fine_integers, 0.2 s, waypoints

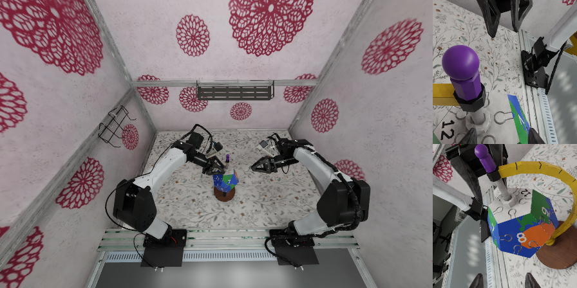R 254 -121 244, -13 94 -31, 66 -15 -73, 36. L 251 30 240, -22 -88 -42, -89 1 45, 44. Camera -56 59 799, 64 0 -77, 0 -100 0
25411,-12063,24421,-17426,-7627,-3794,3604,25100,2987,23968,16302,-12300,5137,4423

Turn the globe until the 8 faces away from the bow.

25387,-12056,24443,-17422,-7615,-3782,3604,26526,2523,23919,18938,-11123,6500,4908
